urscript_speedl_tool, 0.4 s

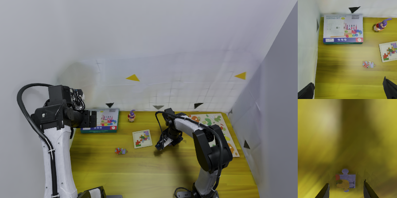R 145 877 375, 1 100 -1, -62 1 79, 44. L -266 579 342, -3 88 48, 100 0 5, 92. Camera 903, 1 78 62, 100 -2 0

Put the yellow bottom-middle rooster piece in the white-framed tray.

speedl(in_tool([-0.005, -0.003, 0.010, -0.01, 0.00, 0.01]), a=5) # right
rq_move(132) # right
speedl(in_tool([0.000, 0.000, 0.000, 0.00, 0.00, 0.00]), a=5) # left
rq_move(0) # left
